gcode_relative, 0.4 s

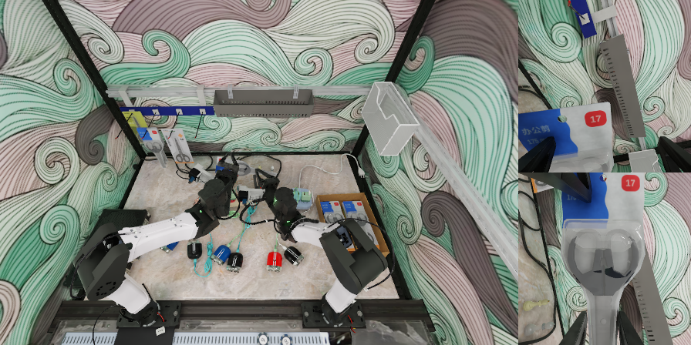R 415 -54 243, 87 48 6, 7 -24 97, 29. L 412 51 305, 100 -2 2, -2 -32 95, 95. Camera -108 -69 883, 64 1 -77, 0 -100 -1

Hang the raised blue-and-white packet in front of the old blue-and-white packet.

T1 G91 G1 X0.1 Y0.4 Z-0.8 A0.0 B-0.1 C0.2 S23.0
T2 G91 G1 X0.3 Y-0.1 Z-0.4 A0.1 B0.1 C0.0 S96.0
